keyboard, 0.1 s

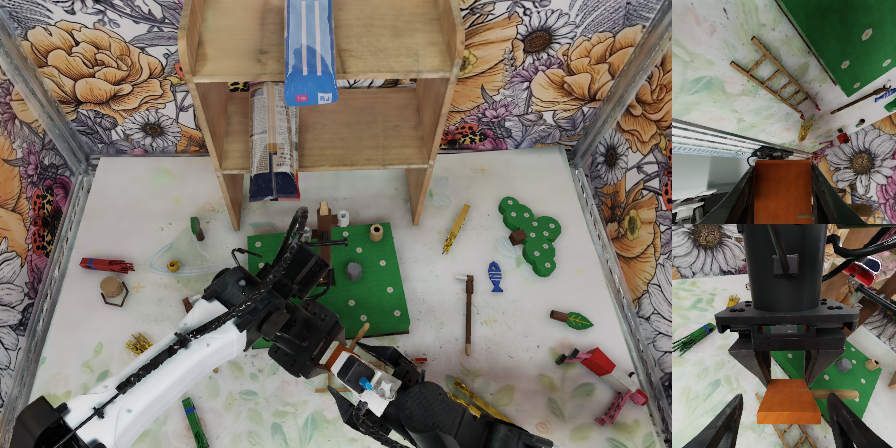R 25 725 205, -67 41 62, 57 -25 78, 69. L -2 767 240, 49 87 -6, 57 -27 78, 43. Camera 926, 1 85 53, 100 -1 0

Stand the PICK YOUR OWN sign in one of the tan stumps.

R> x1 L> x4
